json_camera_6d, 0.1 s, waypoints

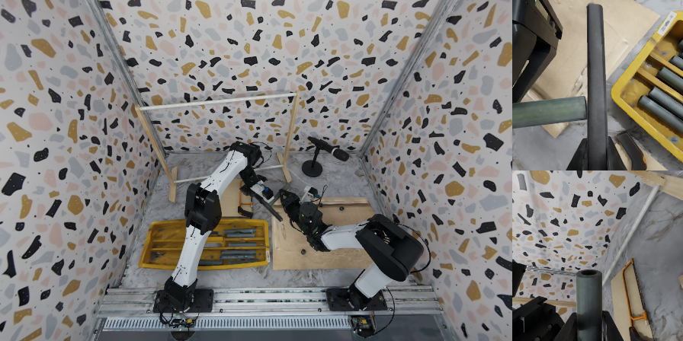R 108 93 874, -43 -60 67, 29 61 74, 19. L 23 120 864, 41 79 44, -75 57 -32, 14. Camera 894, 1 -64 -77
{"right": {"position": [0.108, 0.093, 0.874], "rotation": [0.855, -0.511, 0.093, 0.287, 0.614, 0.735], "gripper": 0.019}, "left": {"position": [0.023, 0.120, 0.864], "rotation": [0.511, 0.202, -0.836, -0.754, 0.572, -0.323], "gripper": 0.014}}

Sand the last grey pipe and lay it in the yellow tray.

{"right": {"position": [0.109, 0.092, 0.873], "rotation": [0.853, -0.512, 0.101, 0.279, 0.611, 0.741], "gripper": 0.000}, "left": {"position": [0.003, 0.090, 0.875], "rotation": [0.553, 0.166, -0.817, -0.676, 0.663, -0.323], "gripper": 0.000}}
